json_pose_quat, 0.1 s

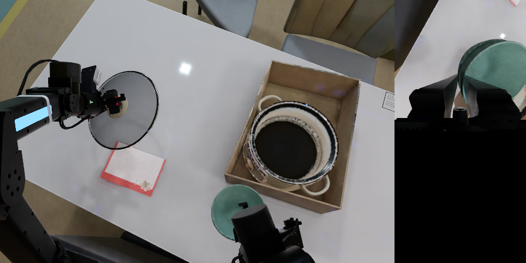R 182 -103 228, 19 12 -98, 85 48 22, 9. L 407 322 171, 46 -19 -87, -31 88 -36, 43. Camera 147 -7 919, 33 11 -94, 31 -95 0
{"right": {"position": [0.182, -0.103, 0.228], "rotation": [0.051, 0.500, 0.859, 0.100], "gripper": 0.009}, "left": {"position": [0.407, 0.322, 0.171], "rotation": [0.213, -0.197, 0.946, -0.143], "gripper": 0.043}}

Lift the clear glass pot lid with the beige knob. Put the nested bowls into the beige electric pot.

{"right": {"position": [0.212, -0.115, 0.236], "rotation": [0.058, 0.526, 0.843, 0.095], "gripper": 0.000}, "left": {"position": [0.412, 0.286, 0.199], "rotation": [0.260, -0.175, 0.925, -0.214], "gripper": 0.000}}
